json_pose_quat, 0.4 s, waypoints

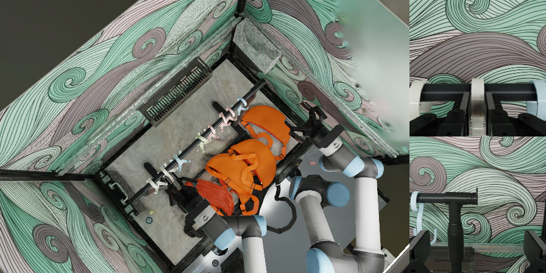R 425 -310 677, 100 1 0, 1 -100 0, 85. L 564 187 678, 100 -2 0, -2 -100 0, 12. Camera 470 107 1645, 12 -11 -99, -69 -72 0
{"right": {"position": [0.425, -0.310, 0.677], "rotation": [0.003, -0.708, -0.005, -0.706], "gripper": 0.085}, "left": {"position": [0.564, 0.187, 0.678], "rotation": [0.005, 0.705, -0.006, 0.709], "gripper": 0.012}}

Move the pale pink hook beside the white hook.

{"left": {"position": [0.564, 0.187, 0.677], "gripper": 0.028}}
